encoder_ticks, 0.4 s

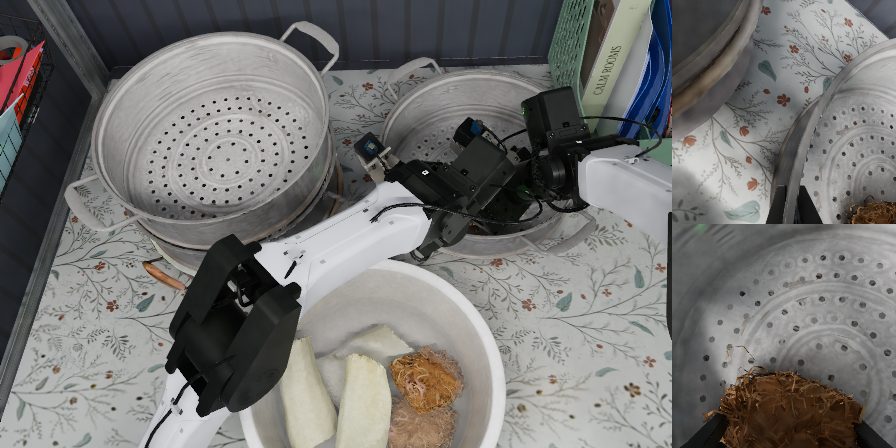R joints 15 125 86 -24 -23 -31, 474 -113 25, 30 49 -82, 79 -61 -8, 71. L joints -45 136 114 -49 -39 -82, 445 6 69, 62 27 -74, 61 -76 23, 9. Camera 3 1 793, 48 11 -87, 6 -99 -10
2213,3472,3031,1771,1784,1693,71,1535,3598,3340,1487,1599,1111,9

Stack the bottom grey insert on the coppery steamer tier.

2215,3474,3031,1779,1802,1698,31,1535,3598,3340,1487,1599,1111,0
